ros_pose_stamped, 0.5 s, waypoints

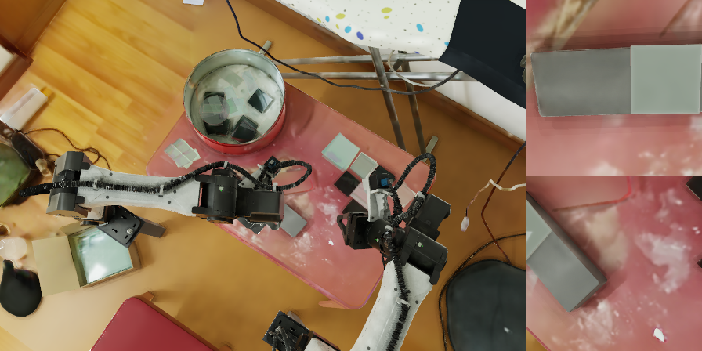R 293 -220 184, 13 51 -85, 56 -75 -36, 50. L 218 -6 146, 29 -3 -96, -17 -99 -2, 94. Camera 112 -111 1038, 18 12 -98, 54 -84 0
right_pose: {position: {x: 0.2926, y: -0.2205, z: 0.1840}, orientation: {x: -0.925, y: -0.266, z: -0.138, w: 0.235}}
right_gripper: {position: 0.0496}
left_pose: {position: {x: 0.2182, y: -0.0062, z: 0.1457}, orientation: {x: 0.986, y: -0.086, z: 0.145, w: 0.002}}
left_gripper: {position: 0.0940}

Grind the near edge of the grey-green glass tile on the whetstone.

right_pose: {position: {x: 0.2893, y: -0.2096, z: 0.1833}, orientation: {x: -0.908, y: -0.294, z: -0.127, w: 0.269}}
right_gripper: {position: 0.0489}
left_pose: {position: {x: 0.2192, y: -0.0198, z: 0.1450}, orientation: {x: 0.985, y: -0.086, z: 0.149, w: 0.000}}
